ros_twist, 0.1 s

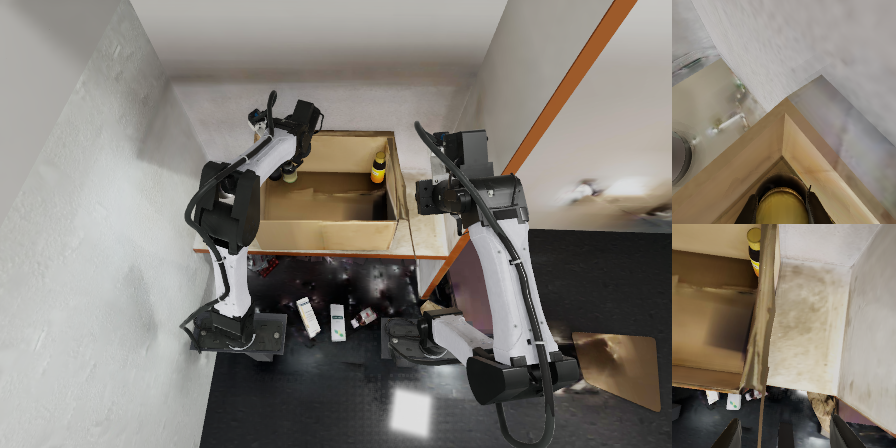R 246 -187 642, 54 9 -84, 17 -99 0, 47. L 463 199 492, 45 55 -71, 78 -62 2, 24. Camera -154 -14 1269, 46 3 -89, 4 -100 -1

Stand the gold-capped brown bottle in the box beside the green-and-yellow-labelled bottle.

right_twist: {linear: {x: 0.000, y: 0.000, z: 0.000}, angular: {x: 0.00, y: 0.00, z: 0.00}}
right_gripper: {position: 0.047}
left_twist: {linear: {x: -0.001, y: 0.000, z: -0.007}, angular: {x: -0.02, y: -0.02, z: -0.02}}
left_gripper: {position: 0.000}
